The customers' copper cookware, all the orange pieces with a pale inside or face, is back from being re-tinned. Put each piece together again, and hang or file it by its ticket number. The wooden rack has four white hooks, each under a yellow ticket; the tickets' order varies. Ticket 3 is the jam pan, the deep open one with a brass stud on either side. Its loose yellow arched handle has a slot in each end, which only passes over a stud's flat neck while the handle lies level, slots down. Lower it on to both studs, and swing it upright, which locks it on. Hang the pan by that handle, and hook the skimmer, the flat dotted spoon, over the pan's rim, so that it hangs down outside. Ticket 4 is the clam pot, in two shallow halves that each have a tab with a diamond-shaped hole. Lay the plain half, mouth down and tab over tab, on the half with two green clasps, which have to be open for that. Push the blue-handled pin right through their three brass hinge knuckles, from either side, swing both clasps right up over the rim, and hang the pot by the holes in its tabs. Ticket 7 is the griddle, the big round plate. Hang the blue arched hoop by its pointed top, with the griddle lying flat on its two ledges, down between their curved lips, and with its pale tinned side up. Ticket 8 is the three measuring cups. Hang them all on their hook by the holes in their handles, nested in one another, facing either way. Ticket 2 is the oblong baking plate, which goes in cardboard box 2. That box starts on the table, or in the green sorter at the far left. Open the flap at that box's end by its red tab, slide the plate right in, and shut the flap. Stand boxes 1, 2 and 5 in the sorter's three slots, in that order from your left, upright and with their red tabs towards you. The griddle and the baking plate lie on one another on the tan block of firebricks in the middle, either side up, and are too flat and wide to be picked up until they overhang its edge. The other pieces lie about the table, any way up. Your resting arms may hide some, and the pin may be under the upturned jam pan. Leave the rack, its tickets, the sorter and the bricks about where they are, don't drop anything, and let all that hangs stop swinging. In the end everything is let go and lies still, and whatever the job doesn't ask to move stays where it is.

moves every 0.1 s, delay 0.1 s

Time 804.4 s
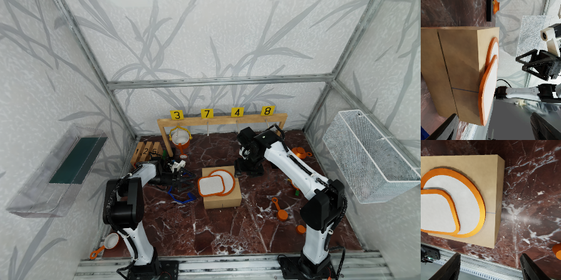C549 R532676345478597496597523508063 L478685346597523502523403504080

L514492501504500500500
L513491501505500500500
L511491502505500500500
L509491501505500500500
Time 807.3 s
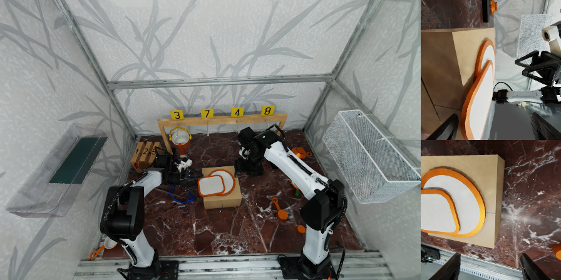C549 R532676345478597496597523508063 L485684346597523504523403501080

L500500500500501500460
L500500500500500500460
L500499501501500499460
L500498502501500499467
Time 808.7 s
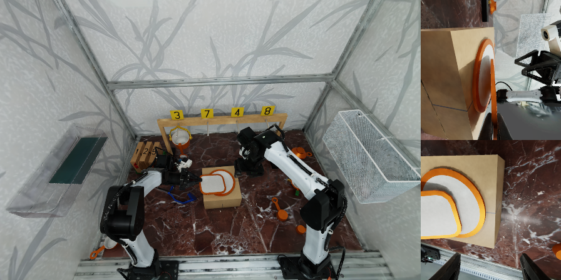C549 R532676345478597496597523508063 L485684346597523504523403501005

L487457493505496505496
L478447494510494507496
L468447496514491509496
L464452497515490511496
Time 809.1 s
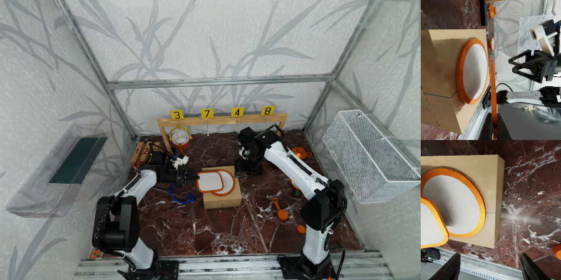C549 R532676345478597496597523508063 L479671345595530512531405494005

L464464496514490512496
L464470496514491513496
L463478497515490514496
L461482498517490514496
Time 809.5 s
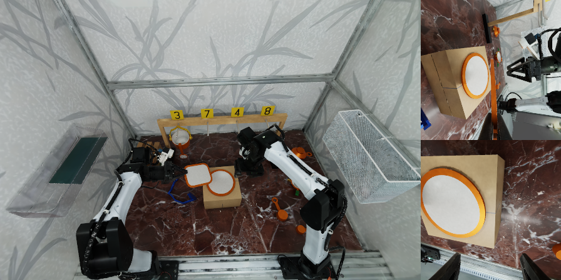C549 R532676345478597496597523508063 L467661344587540529546412485005

L459491498518490515496
L458498499519490515496
L459510498518491515496
L459516499519491516496
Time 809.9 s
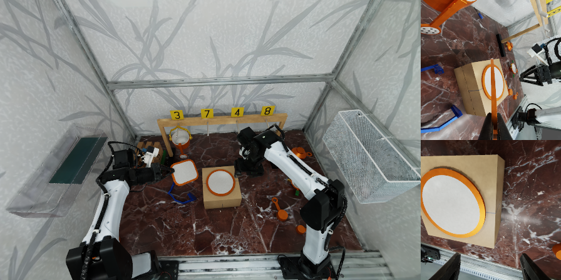C549 R532676345478597496597523508063 L454661343574547547561424479005

L471511502516495512496
L470509503518495513496
L468509504520494514496
L473507503517495512496
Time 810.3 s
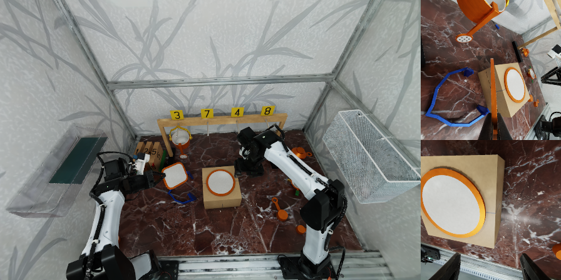C549 R532676345478597496597523508063 L444667342563550559572435477005

L471507503518494513496
L467507504521494515496
L472505503518495512496
L470506503519495514496
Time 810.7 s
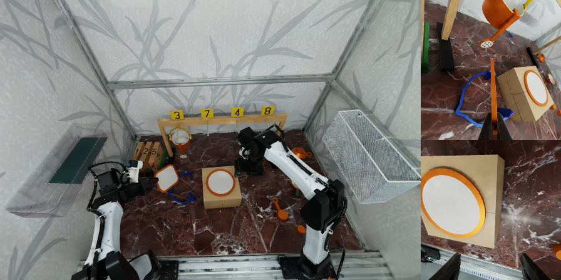C549 R532676345478597496597523508063 L434674340552549570581446478005

L468506504521495516496
L473504503518496514496
L478504501518496513496
L482503502519497514496
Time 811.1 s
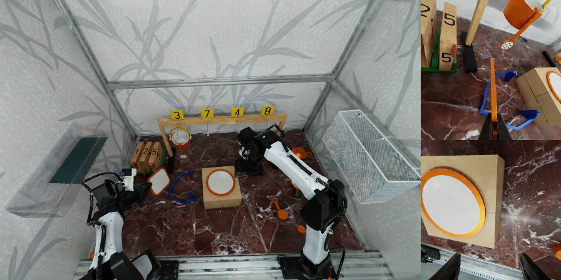C549 R532676345478597496597523508063 L427679339542546578588457479005

L480506500519496514496
L478505501518496514496
L476500504518496515496
L474497505518496515496
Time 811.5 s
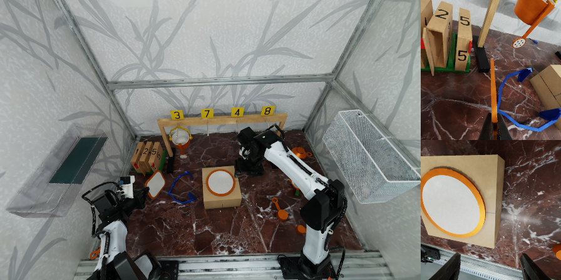C549 R532676345478597496597523508063 L422686336532541586593467482005

L475498505518496515496
L475499505517497514496
L476500504517497514496
L477498504517497515496
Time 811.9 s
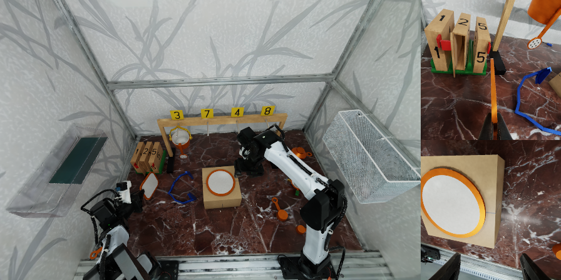C549 R532676345478597496597523508063 L415691335521536591596477487005

L478496503518498516496
L479495503518498516496
L478493503518498516496
L479491503518498517496
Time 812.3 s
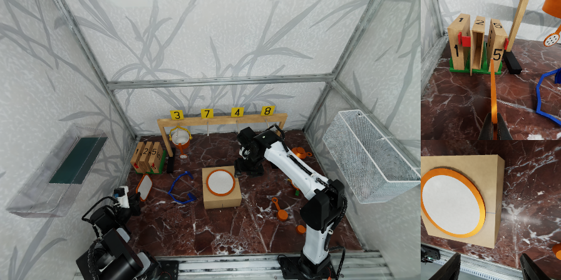C549 R532676345478597496597523508063 L409697335513529595598485491005

L482487511517499516496
L486485516514499514496
L490484516511499511496
L493484516509499509496
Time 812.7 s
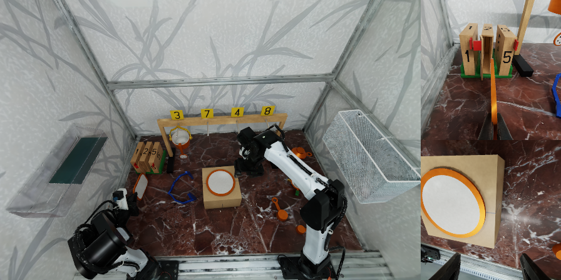C549 R532676345478597496597523508063 L405698337509522597599494492005

L494485516508499508496
L495488516507499506496
L495490515506499505496
L495490514505499505496
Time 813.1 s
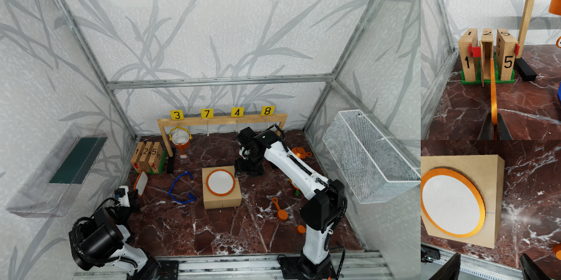C549 R532676345478597496597523508063 L405698340509520598600497491005

L495490514505499505496
L496490513505499505496
L496492510505499504496
L495491507505499504496
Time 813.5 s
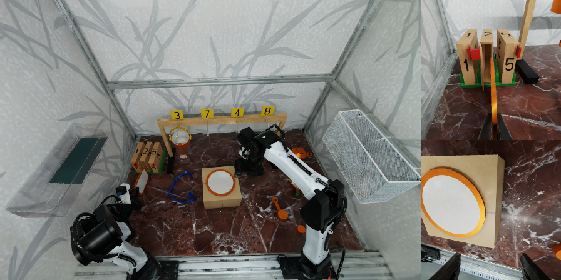C549 R532676345478597496597523508063 L405698343509519598600498492005

L494490506505499504496
L495489505505500504496
L495489505505500504496
L496490505504500504496
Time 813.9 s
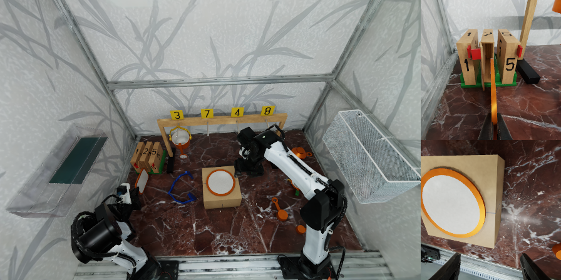C549 R532676345478597496597523508063 L405698343508519598600498492005

L496491504504500503496
L498494503503500502496
L499497501
hold
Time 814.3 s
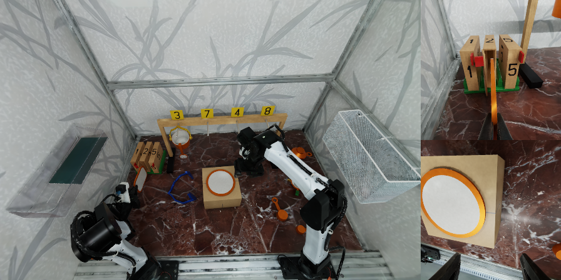C549 R532676345478597496597523508063 L404696344507516598600501492005

hold
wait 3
L501501506
L501501512
L501501517
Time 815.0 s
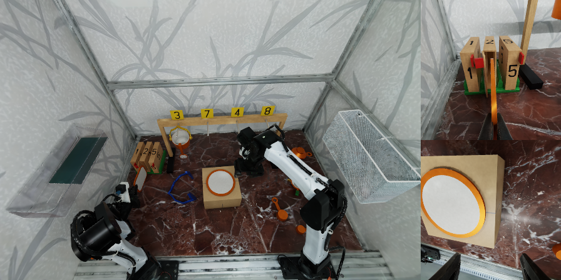C549 R532676345478597496597523508063 L404695346508515598600502491005

L499502518
L498502516
L497502514
L497501512
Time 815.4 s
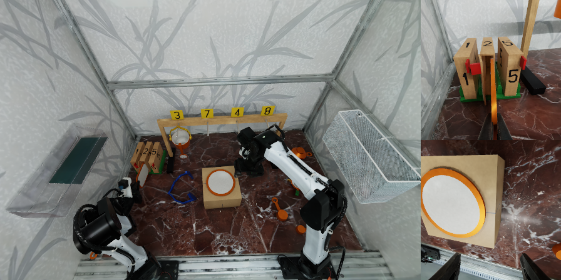C549 R532676345478597496597523508063 L405696351509515598600502490005

L497501508
L498502507
L498502507
L499503509
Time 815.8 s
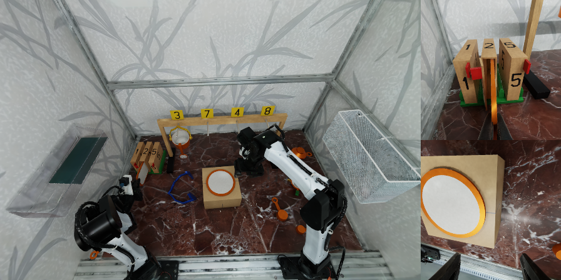C549 R532676345478597496597523508063 L405696354509515598600502491005

L499502510
L498503507
L498502504
L498503501
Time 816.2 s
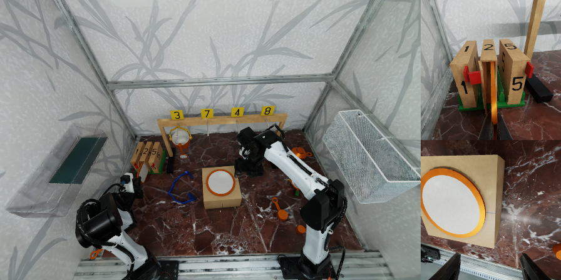C549 R532676345478597496597523508063 L405696356509515599600502491005

L498502501
L499502500
L499502500
L499502500
L499502500
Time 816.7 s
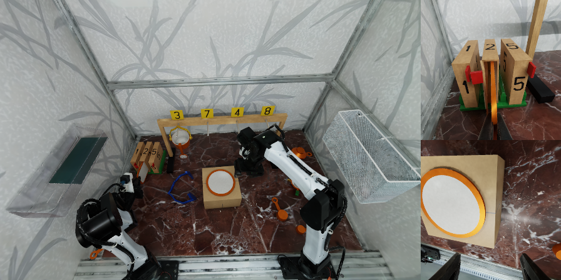C549 R532676345478597496597523508063 L404696356508515599600502492005

L500502500
hold
hold
hold
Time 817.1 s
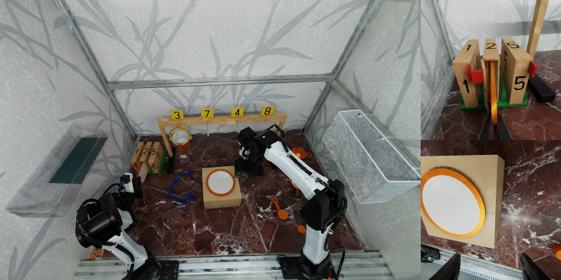C549 R532676345478597496597523508063 L404696356507516599600502492005

hold
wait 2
L501500508
L501499515501499500496
L501499521
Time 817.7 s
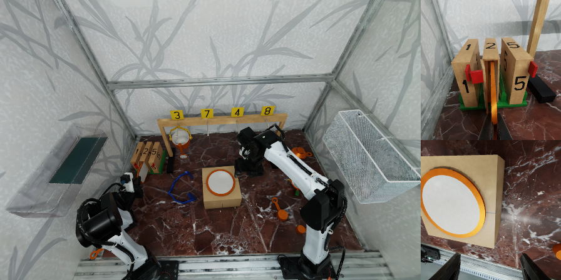C549 R532676345478597496597523508063 L405696358508515598600502492005

L500500522
L499499521
L499500521
L499501513
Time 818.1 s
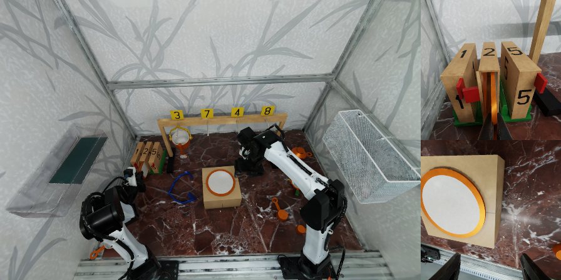C549 R532676345478597496597523508063 L405696366508515599600503491005

L498502512
L498502510
L499501512
L499500509
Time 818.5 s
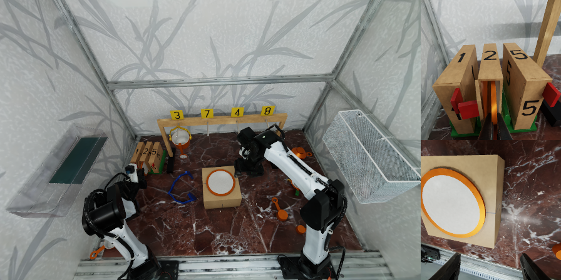C549 R532676345478597496597523508063 L406696370507515599600502492005

L499501508
L499502507
L499502509
L500501509
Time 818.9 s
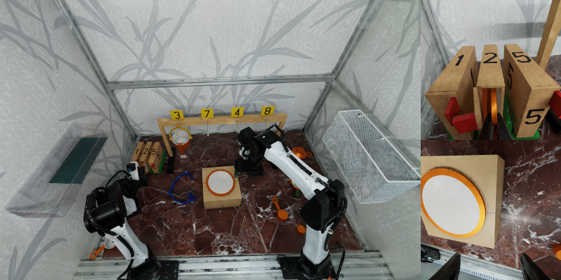C549 R532676345478597496597523508063 L406697373507515599600502492005

L499500507
L498500503
L498500501
L498500500
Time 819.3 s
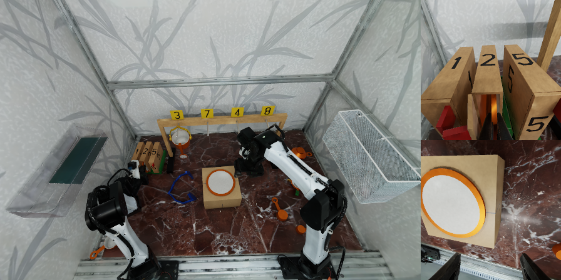C549 R532676345478597496597523508063 L406697374507515599600502492005

L498500500
L498500500
L498500500
hold
L499500500501500500514
L499500500501500500506
hold
L500503499
L501504499
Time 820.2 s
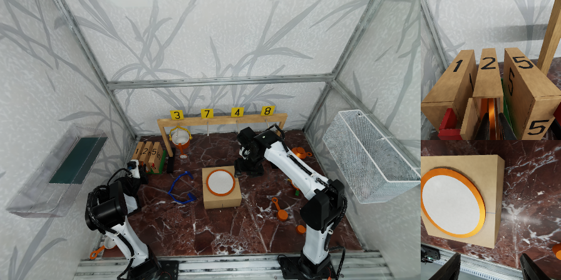C549 R532676345478597496597523508063 L406696375507514599600503492011

L501504499
L500504499
L499504492
L499504487
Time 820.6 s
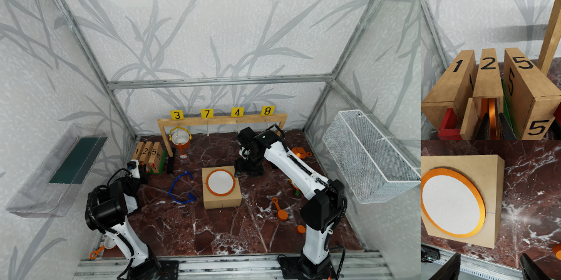C549 R532676345478597496597523508063 L406696375507513599600503492011

L499504484497500500500
L500502486
L501497491
L502494494
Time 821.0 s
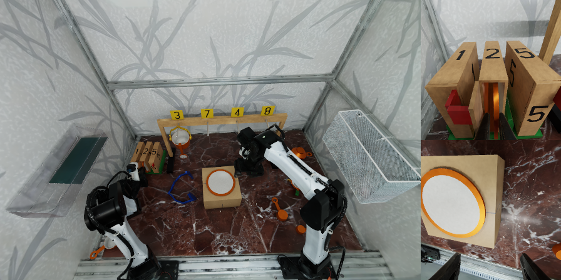C549 R532676345478597496597523508063 L405698372506516599600501494011

L502495495
L502495495500501501489
L502496495500501501489
L501496496
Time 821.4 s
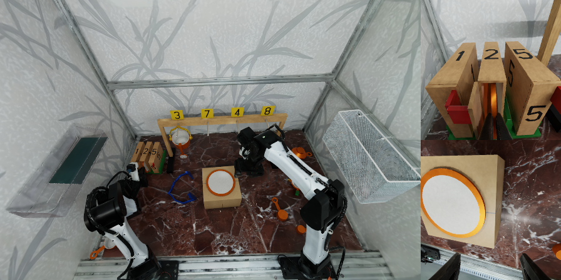C549 R532676345478597496597523508063 L406698371506516599600501493005

L501496498
L501497499
L502497503
L502497506
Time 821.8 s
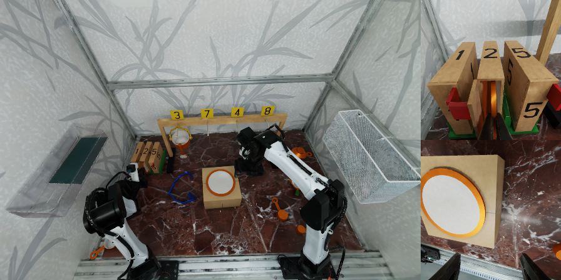C549 R532676345478597496597523508063 L406698370507517598600502493005

L503497509
L503497512
L501497514
L501497515
L500497512
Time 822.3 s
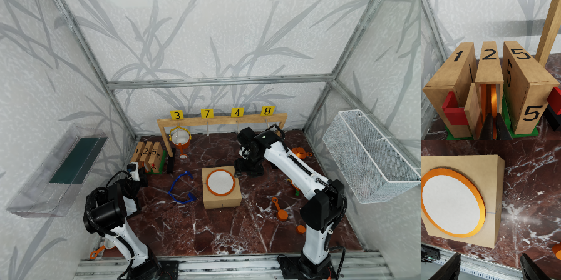C549 R532676345478597496597523508063 L406697372507517598600501492005

L499498510
L499498508
L499498508
L499498508
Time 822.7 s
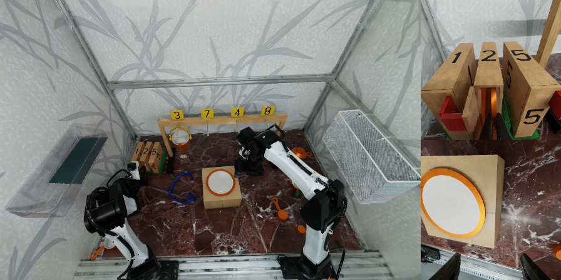C549 R532676345478597496597523508063 L406697372507518598600501492005

L499498508
L499498507
L499498504
L499497502
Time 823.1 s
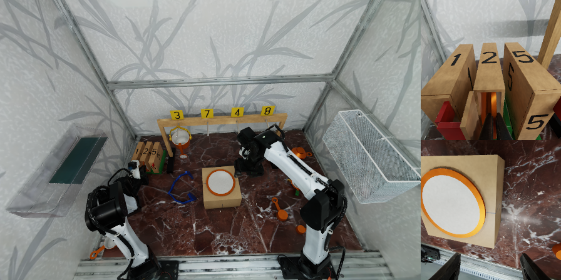C549 R532676345478597496597523508063 L406697374507517598600502493005

L499497501
L500497501
L500497501
L500497501
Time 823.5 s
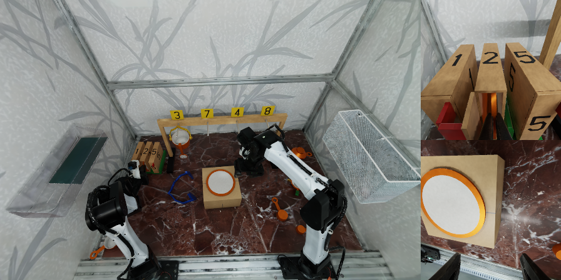C549 R532676345478597496597523508063 L406697374506516598600502493005

L500498500
hold
hold
hold
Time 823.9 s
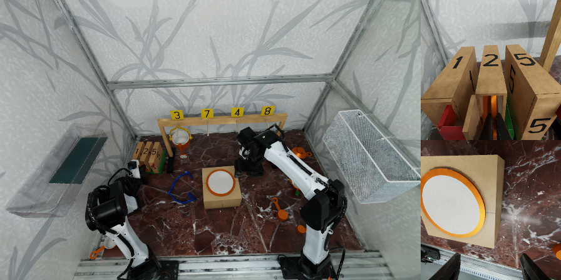C549 R532676345478597496597523508063 L406697374506516599600503493005

hold
hold
L501501500500501499514
L501501500500501499505
hold
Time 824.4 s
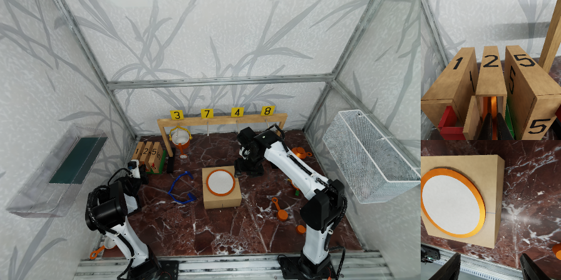C549 R532676345478597496597523508063 L406695375506513599600503493013

L501506499
L501510498496500498500
L501510498496500498500
L501510498496500498500
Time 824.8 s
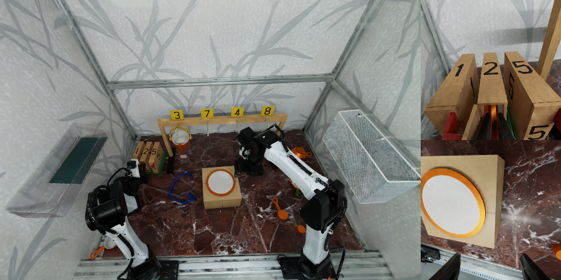C549 R532676345478597496597523508063 L406694375507512599600504493009

L499509487496500499500
L498508476497500499500
L498511469493499500500
L497507469492499501500
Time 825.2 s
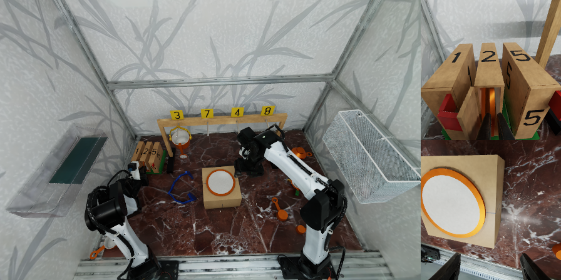C549 R532676345478597496597523508063 L406700369507519598600499493009

L498502476488500504500
L498507479482500505500
L499515483477500504500
L498522486473500503500
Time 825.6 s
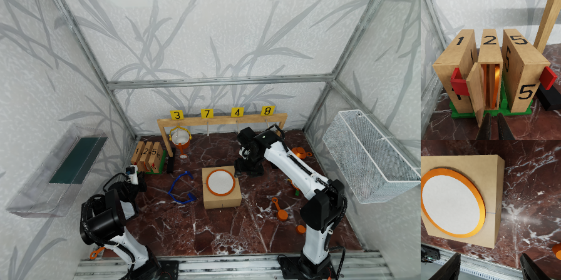C549 R532676345478597496597523508063 L406699364507531595600501492009

L486522495477499503491
L478519500483499502491
L474516500489499502500
L474518499492499502500
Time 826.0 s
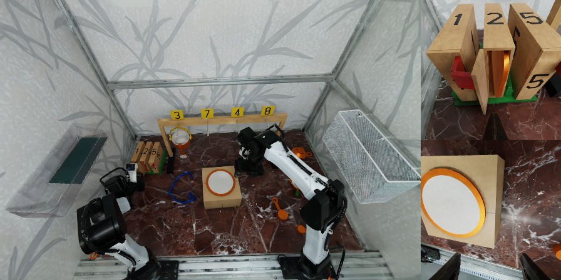C549 R532676345478597496597523508063 L401703365506546589600500493000

L487516504495500501500
L498509511497502501500
L504503517
L505501519
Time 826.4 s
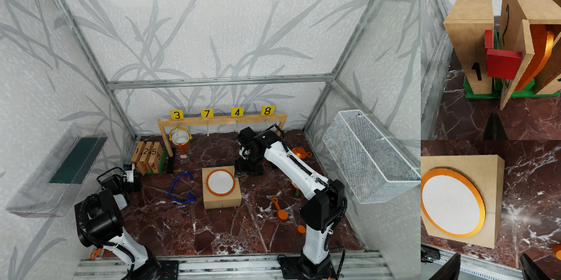C549 R532676345478597496597523508063 L398708367506550586600499494000

L508501513
L510501506
L512498503
L514497503
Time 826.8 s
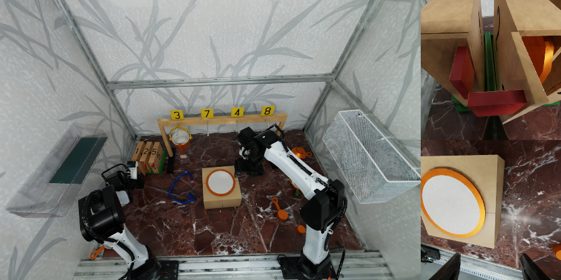C549 R532676345478597496597523508063 L401709370507551585600499492000

L514497504
L513495506502498502500
L510494509503498502500
L508494511503499501500
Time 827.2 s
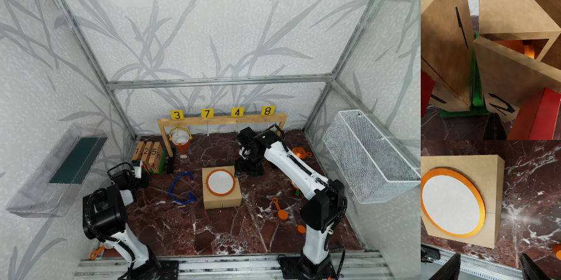C549 R532676345478597496597523508063 L405710372507552585600500492000

L505494509503499501500
L502494507
L498486494503499502500
L495478482503499502500
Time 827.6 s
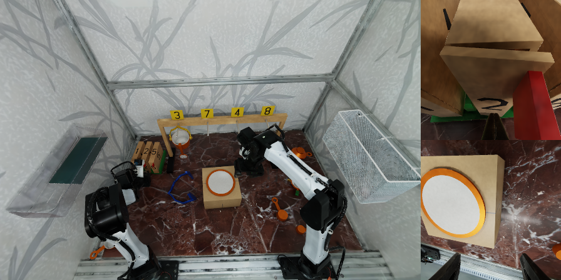C549 R532676345478597496597523508063 L407710372507552585600499492000

L495477477503499502500
L495477479503500502500
L496484484
L499492485
